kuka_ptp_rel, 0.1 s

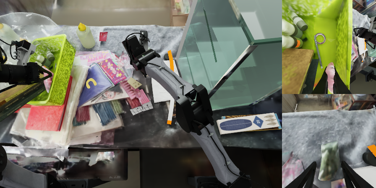R joints 33 155 139 -39 28 31, 577 -23 29, 68 -11 -73, -13 -99 3, 63. L joints 18 105 91 -60 35 14, 408 349 159, 39 -46 -80, -10 -88 46, 10. Camera 69 -2 762, 39 0 -92, -2 -100 -1

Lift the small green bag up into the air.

R: PTP_REL {A1 0.06, A2 -0.10, A3 -0.01, A4 -0.04, A5 0.03, A6 0.05}
R: GRIP(62.8)
L: PTP_REL {A1 0.02, A2 0.18, A3 0.22, A4 -0.16, A5 0.07, A6 0.09}
L: GRIP(0.0)
